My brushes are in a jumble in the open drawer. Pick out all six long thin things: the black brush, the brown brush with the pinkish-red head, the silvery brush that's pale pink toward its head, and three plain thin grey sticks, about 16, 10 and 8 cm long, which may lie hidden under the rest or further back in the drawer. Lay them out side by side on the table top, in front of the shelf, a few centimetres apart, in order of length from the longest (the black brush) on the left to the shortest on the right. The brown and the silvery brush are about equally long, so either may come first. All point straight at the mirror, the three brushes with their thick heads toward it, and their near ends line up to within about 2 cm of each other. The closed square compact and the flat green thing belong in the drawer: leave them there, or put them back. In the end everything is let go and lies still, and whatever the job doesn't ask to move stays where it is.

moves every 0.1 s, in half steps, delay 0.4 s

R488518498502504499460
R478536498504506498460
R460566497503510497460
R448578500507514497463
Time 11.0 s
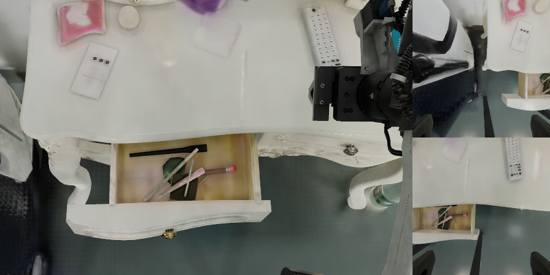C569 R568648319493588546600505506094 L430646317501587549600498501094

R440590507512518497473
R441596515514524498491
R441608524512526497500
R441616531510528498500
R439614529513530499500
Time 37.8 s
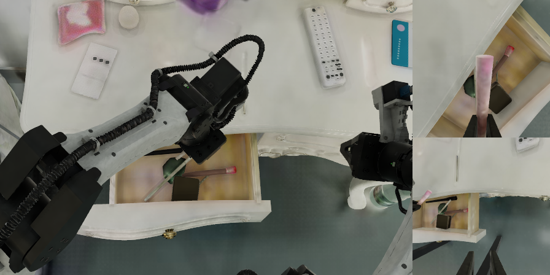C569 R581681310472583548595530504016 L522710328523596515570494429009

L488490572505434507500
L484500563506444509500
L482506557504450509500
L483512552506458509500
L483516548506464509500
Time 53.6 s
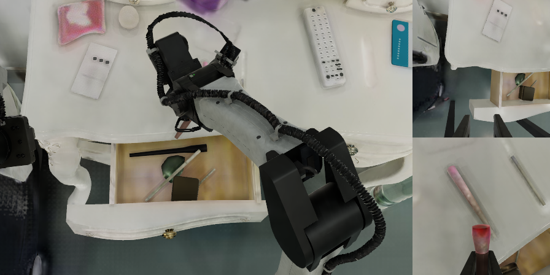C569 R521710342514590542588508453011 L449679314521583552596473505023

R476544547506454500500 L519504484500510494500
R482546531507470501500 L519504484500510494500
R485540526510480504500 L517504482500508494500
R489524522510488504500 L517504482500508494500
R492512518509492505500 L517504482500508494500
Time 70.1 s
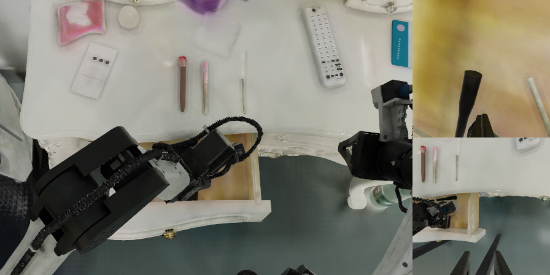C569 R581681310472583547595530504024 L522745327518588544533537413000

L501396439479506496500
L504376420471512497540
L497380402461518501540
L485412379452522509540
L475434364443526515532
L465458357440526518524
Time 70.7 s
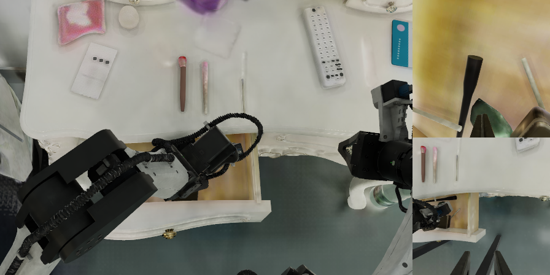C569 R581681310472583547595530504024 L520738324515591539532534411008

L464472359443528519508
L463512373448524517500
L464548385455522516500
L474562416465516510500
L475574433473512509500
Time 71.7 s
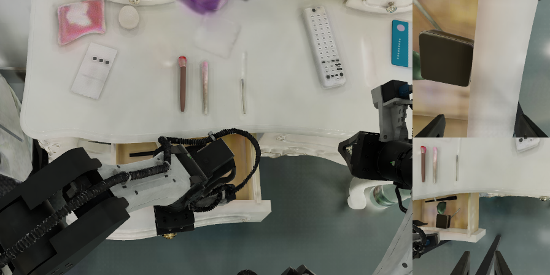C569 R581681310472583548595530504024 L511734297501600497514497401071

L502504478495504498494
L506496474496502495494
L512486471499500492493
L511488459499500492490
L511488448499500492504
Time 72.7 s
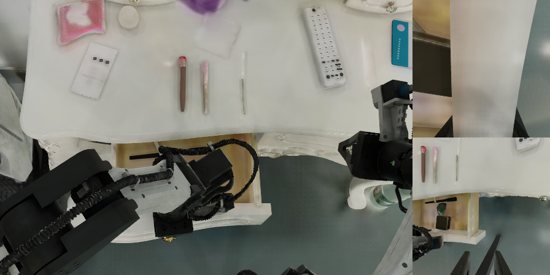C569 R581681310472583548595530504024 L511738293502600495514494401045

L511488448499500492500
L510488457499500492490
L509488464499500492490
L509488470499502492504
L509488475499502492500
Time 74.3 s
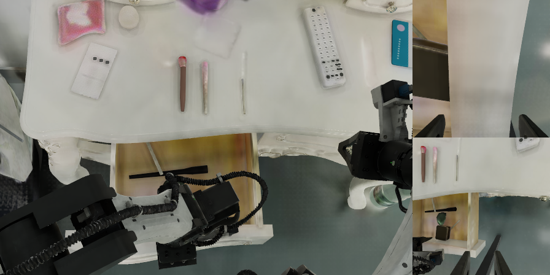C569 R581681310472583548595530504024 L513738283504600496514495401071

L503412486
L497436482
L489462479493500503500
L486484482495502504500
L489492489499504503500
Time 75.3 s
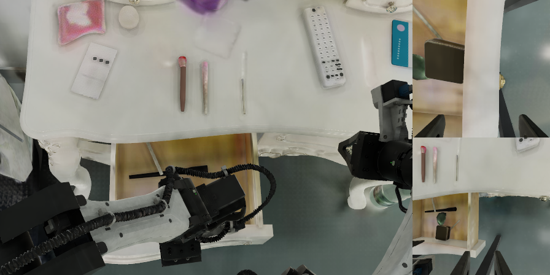C569 R581681310472583548595530504024 L515727283506600497514496401071

L493492488
L493492488
L493492488
L494492490
L494492490
L494492490
L494492490
L494492490
L497470493
L501450497499502498500
L497446510498482490500
L497448525499460481500
L493468551506434472460
L484492571510412466460
L484516582516398459479
L500524595525390451500
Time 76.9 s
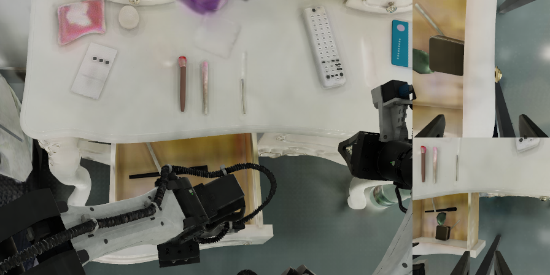C569 R581681310472583548595530504024 L514721283508600498515497401071

L507534603537386453500
L509540611543382457500
L511534617551384460500
L507534618557384464500
L509524613556394468500
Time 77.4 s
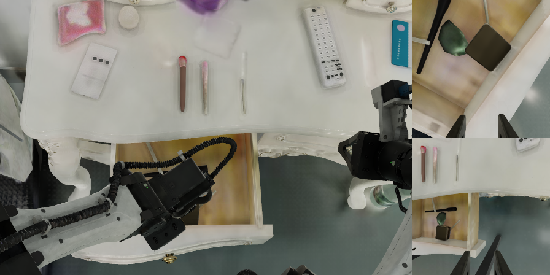C569 R581681310472583548595530504024 L505723292520597512561497421031

L515512611557402470500
L514506598552416474500
L513504590547426478500
L506506573541438485500
L495512556535448495500
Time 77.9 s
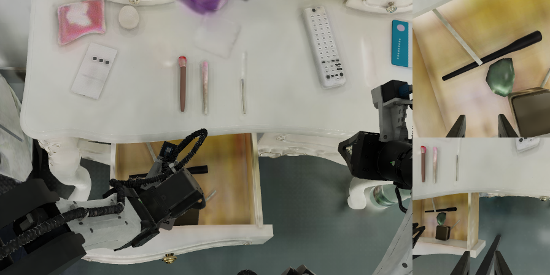C569 R581681310472583548595530504024 L501732306512587549596502472031

L490516545529458497500
L491518541525464498500
L492518533522470500500
L495518530520474501500
L495512524515480500500
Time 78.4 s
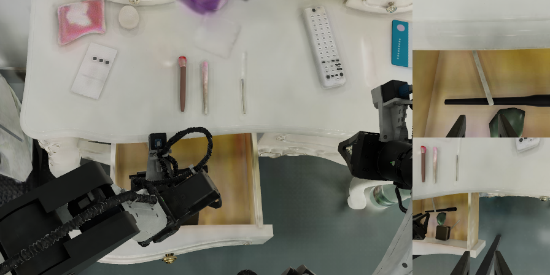C569 R581681310472583547595530504024 L500735316495575566600499509031

L494508517512486502500
L500502515509492501500
L507496517507496497500
L506498515507496497500
L506498515506496500500
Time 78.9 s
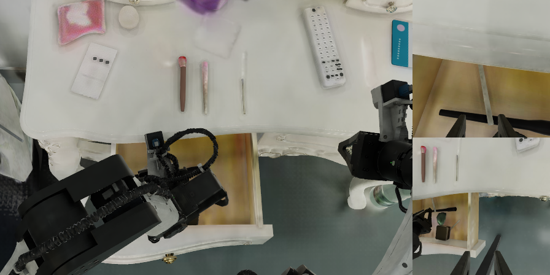C569 R581681310472583547595530504024 L500737319487570571598497521031

L504498516507496497500
L504498516506496498500
L504498516506496498500
L504498516507496497500
L506498515507496497500
L506498515507496497500
L506498515507496497500
L504498516507496497500
L504498516506496498500
L505498513506496498500
L505498513506496498500
L499510520507488497500
L495522524507482497500
L495534530509478494500
L491542530509476496500
L488546524510480498500
L488544524510484498500
L489536522510488498500
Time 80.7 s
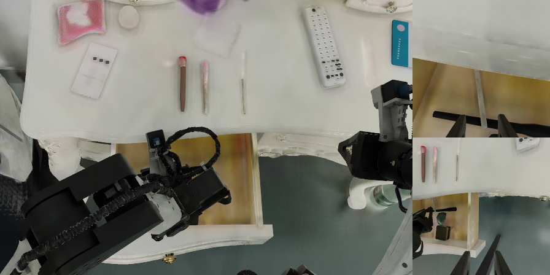C569 R581681310472583547595530504024 L501737320487569571597494523031

L491528521510490498500
L493518520509490496500
L494514517507490497500
L496508512505494496500
L501502508503496497500
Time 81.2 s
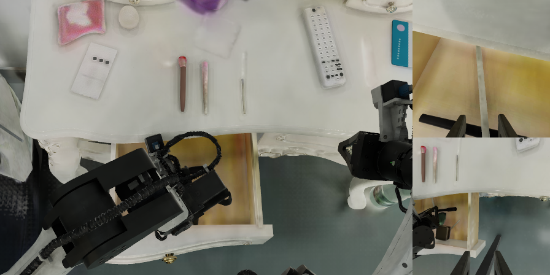C569 R581681310472583547595530504024 L501745321483568571595494529031

L499502509
L499504509
L499504509
L499504509
L499504509
L499504509
L499504509
L499504507
L496504506
L496504506
L496504506
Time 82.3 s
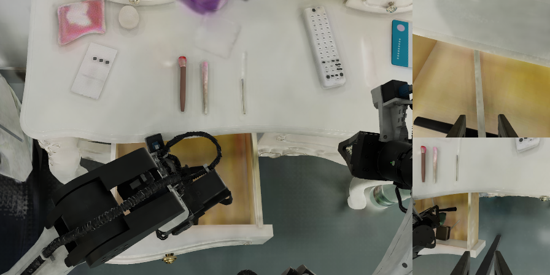C569 R581681310472583547595530504024 L501745322483568572595492530031

L496506506
L496504506
L496510502499498498500
L498514496495500498500
L498514496495500498500
L498514496
L499510498
L501504497
L499504498497500499470
L499504498497500499470
L499504498497500499489
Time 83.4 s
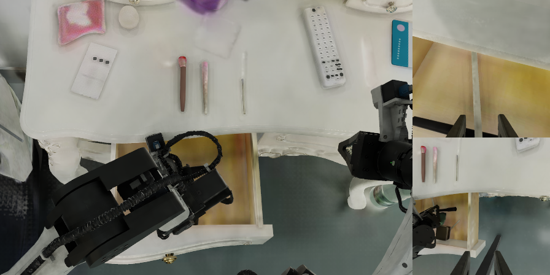C569 R581681310472583547595530504024 L502745322484568572595491530031

L499504498
L499504498
L499504498
L499504498
L499504498
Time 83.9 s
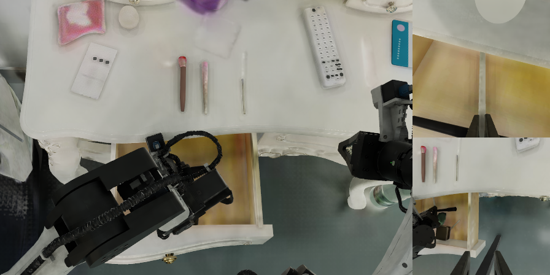C569 R581681310472583547595530504024 L502745322484568571595491530005

L499504498
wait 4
L499504498
hold
hold
hold
L500502496
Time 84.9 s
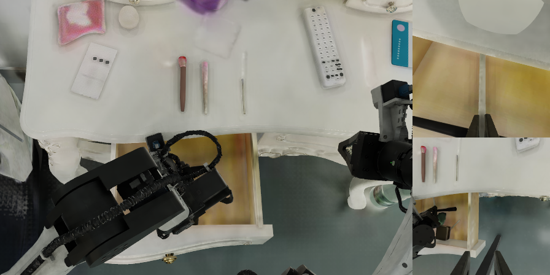C569 R581681310472583547595530504024 L502745322484568571595490530005

L498502496
L511494489501500502496
L523486482503498501496
L530492468502498504496
L532498457499500509496
L526476459501500508496
L513452469501498508496
L499438460490486506496
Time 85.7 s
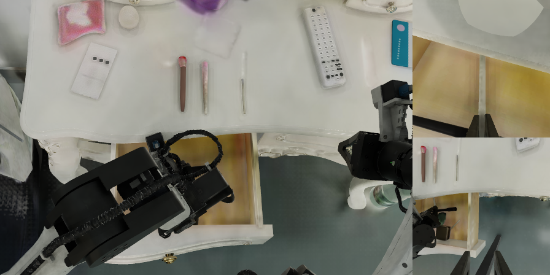C569 R581681310472583547595530504024 L504745322484569571594488532005

L500424446478478505496
L507406422472466501496
L499402397468458502496
L477396384475454512496
L459390383480454521496
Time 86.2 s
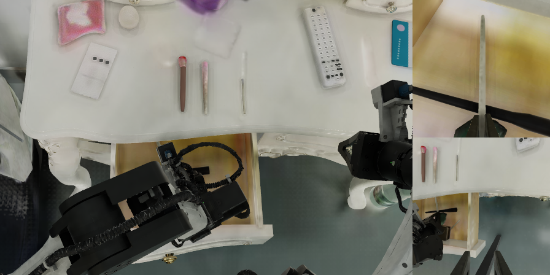C569 R581681310472583547595530504024 L509742315482572567593491535005

L450374421496466528496
L447360459510478530496
L440366518520502533496
L440376564526522532496
L444394611532544530496
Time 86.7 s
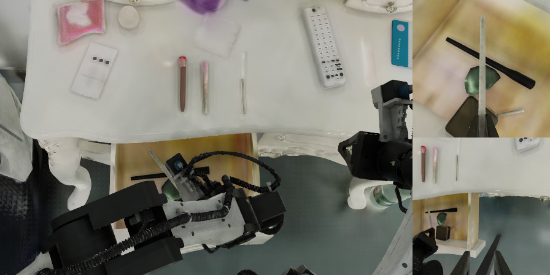C569 R581681310472583547595530504024 L514728300471582549582494557005

L448408649535556527496
L462432660534564521496
L486446661533570512496
L506456651533570506496
L517458647536568503496
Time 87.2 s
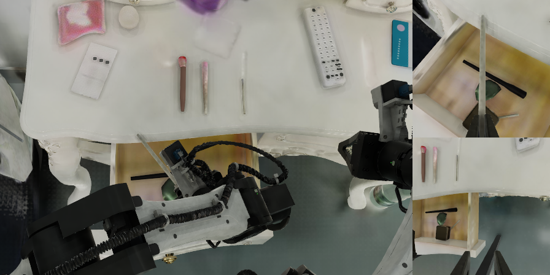C569 R581681310472583547595530504024 L510713302465577553582498557005

L523474631530562501496
L527490614525558498496
L531500587523546497496
L528514564521538498496
L526526537515526500496
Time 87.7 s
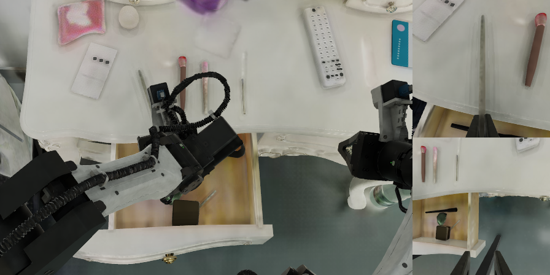C569 R581681310472583547595530504024 L500712332483570569597499524005

L519530520512516502496
L515510515511510500496
L512498513511506500496
L508482510511502500496
L508472510513500499496
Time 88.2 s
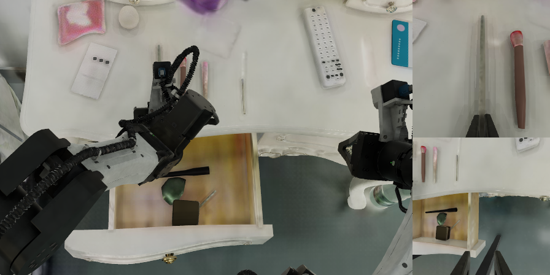C569 R581681310472583547595530504024 L502717345501566575600496503005

L508472510513500499496
L508474510513500499496
L507474508513500499496
L508474510513500499496
L506474510513500499496
L506474510513500499496
L506474510513500499496
L507474508513500499496
L508474510513500499496
L504476509511500500496
L501478508509498501496
L503478507509498501496
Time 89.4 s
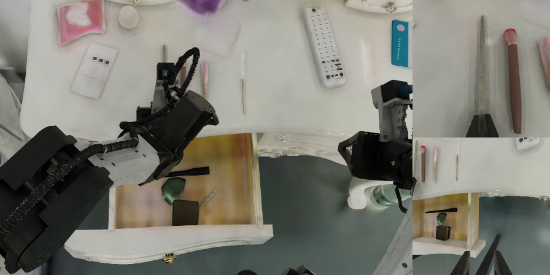C569 R581681310472583547595530504024 L504718346503565576600495500005

L503478507509500501496
L501478508509498501496
L501478508509498501496
L502478506509500501496
L502478506509500501496
L503478507509498501496
L502478506509498501496
L502478506509498501496
L495492509510496503496
R500498500 L489506509509492507496
R501498502 L489510509509492507496
L490514506508494510496
L490512506507494508496
L491510504506494509496
R488512498501506493505 L490508502506494509496
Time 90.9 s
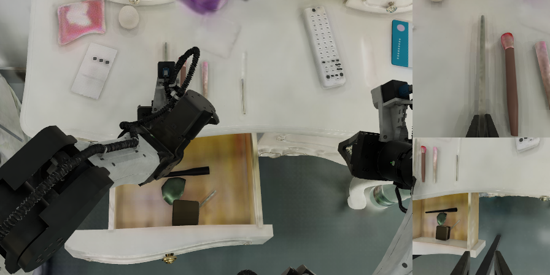C569 R581681310472583547595530504024 L504717347504564577600495500005

R479526496503514486505 L489508500504496509496
R458554493499524481500 L490506502503496507516
R455570501496536476500 L490504502503496507516
R454584510494546474500 L492504501503496507512
R461588516494558474500 L494504500505496507500
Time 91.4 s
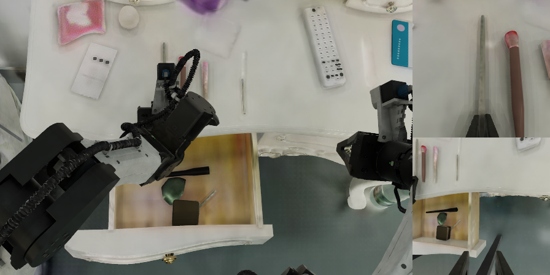C569 R580681310472583547595530504026 L504719347502563577600496501005

R468592517494564474500 L495464504506496504500
R473592518493568473500 L499422507508496503500
R478584520496568474500 L487392499504498500500
R476580521498566475500 L478362494503498497500
R472568527502564478500 L441366466496500491500
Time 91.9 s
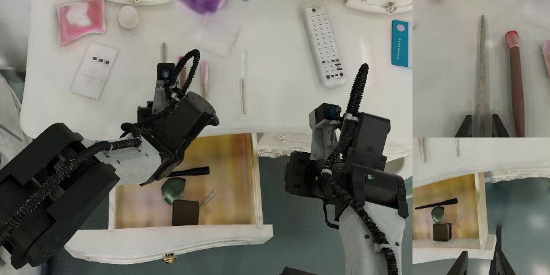C569 R561699304485591539598519493028 L504719347502563577600496501020

R465556531508560482500 L407392441485500491500
R466552533510554483500 L376424414477502490500
R466546533511550485500 L368452398469506493500
R468540537513544488500 L374464392466510490500
R469540534511538489500 L379466389467514488500
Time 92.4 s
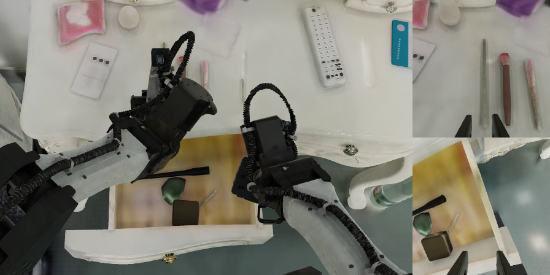C569 R548716301506596526594503467028 L500702345504563578600492501020

R468540528508532493500 L387458393469516487500
R467544520502528495500 L397450395471520486500
R473540518503524497500 L416460400471522488500
R477540518503520497500 L431464405474524489500
R481538516503516497500 L455466417479526491500
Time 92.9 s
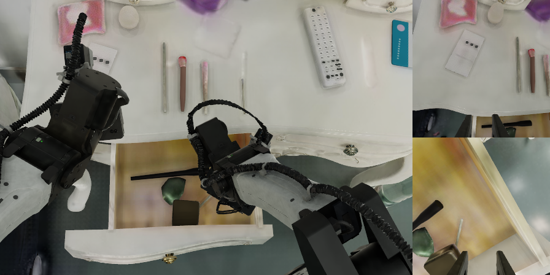C569 R539728302518597518585494448028 L472687331510571570598480506020

R482536514503512497500 L468466427484526492500
R486532512503510497500 L491474447491524493500
R487530512503508497500 L507480465496520495500
R492522512503506497500 L520494479496516495500
R494514511503504497500 L517502489494512496500
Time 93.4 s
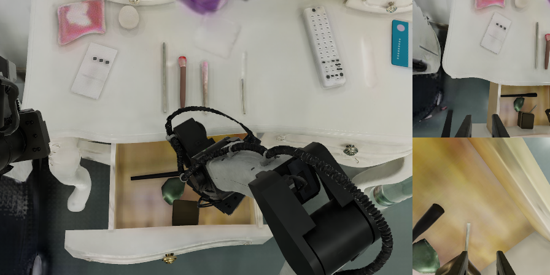C569 R535735302522597513579491439028 L452680318516579559596474509020

R499508507 L512500493497508497500
R502508506 L510498494499508498500
R503508503 L510496494499506498500
R503508503 L510494494500506500500
R504508500 L509494494500506500500
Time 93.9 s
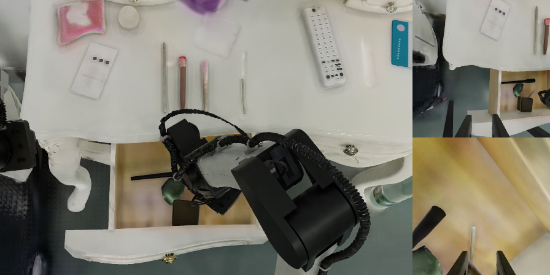C569 R533739303522597511577490436028 L450680313523582552596471504020

R504508500 L506494493
R504508500 L506496493
R504508500 L506496493
R504508500 L509494494
R504508500 L507494495
R504506500 L506494493
R505504502 L506494493
R506500504 L506494493
R504500505 L506494493
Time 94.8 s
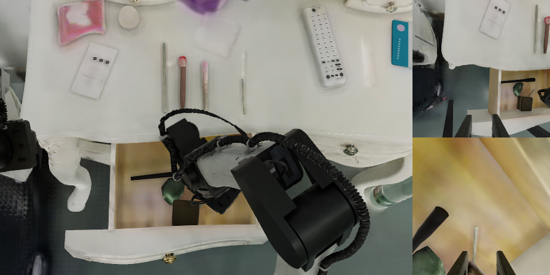C569 R532739304522597512576491436028 L450680313523582552596471504020

R506500504 L506494493
R506500504 L507494495
R506500504 L506494498
R506500504 L506492500
R506500504 L504492500
R506500504 L504492500
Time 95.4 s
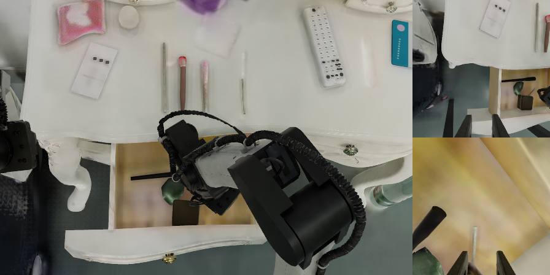C569 R532740303522597511576490436028 L450681312523583551596471504020

R505504507505508491500 L504492500
R505508511508516488500 L504492500
R503518514510518487500 L504492500
R502524514510520487500 L504492500
R505526511509514490500 L504492500
R502524510508510493500 L503492501
R503516512507504497500 L503492501
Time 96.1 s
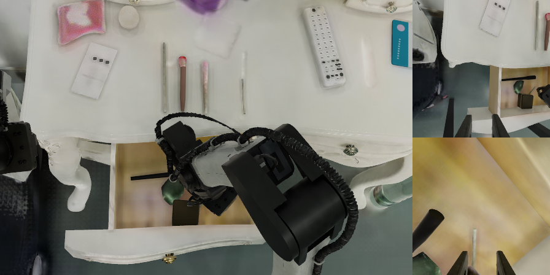C569 R532742303525596511573489433028 L450681312523583551596471503020

R501510513506502498500 L503492501
R509510501503500497500 L503494501
R519514488500500494500 L503494501
R519512488500500494500 L503494501
R520508485497500493500 L503494501
